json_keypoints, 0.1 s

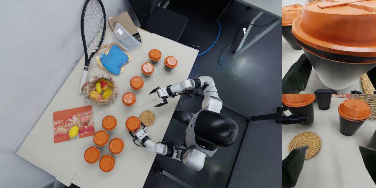R 283 -83 101, 63 63 -45, 70 -72 -3, 81. L 338 102 58, 89 -42 -18, -43 -90 -1, 70. Camera 277 126 955, 11 -24 -96, -91 -41 0
{"right": {"points": [207.7, -159.2, 155.6, 248.1, -47.1, 103.1, 318.5, -119.5, 99.8]}, "left": {"points": [231.6, 152.9, 79.5, 319.2, 62.0, 57.5, 357.6, 142.9, 58.3]}}

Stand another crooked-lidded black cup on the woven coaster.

{"right": {"points": [208.2, -165.8, 135.2, 271.2, -61.1, 90.2, 328.2, -145.0, 89.0]}, "left": {"points": [244.6, 166.9, 77.8, 342.5, 90.0, 56.4, 369.1, 164.2, 56.2]}}
